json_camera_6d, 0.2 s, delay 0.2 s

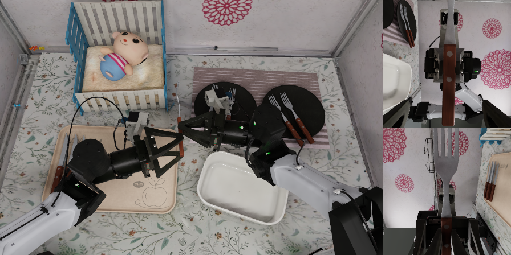R -17 -2 682, -99 -12 4, -2 46 89, 13. L -32 44 660, 95 -26 19, 4 -47 -88, 92. Camera 858, 3 -45 -89
{"right": {"position": [-0.017, -0.002, 0.682], "rotation": [0.123, -0.879, 0.461, -0.021, 0.462, 0.886], "gripper": 0.013}, "left": {"position": [-0.032, 0.044, 0.660], "rotation": [-0.323, -0.840, 0.436, 0.044, -0.474, -0.880], "gripper": 0.092}}

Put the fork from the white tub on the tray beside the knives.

{"right": {"position": [-0.017, -0.002, 0.682], "rotation": [0.123, -0.879, 0.461, -0.021, 0.462, 0.887], "gripper": 0.000}, "left": {"position": [-0.032, 0.043, 0.659], "rotation": [-0.323, -0.841, 0.435, 0.036, -0.470, -0.882], "gripper": 0.092}}
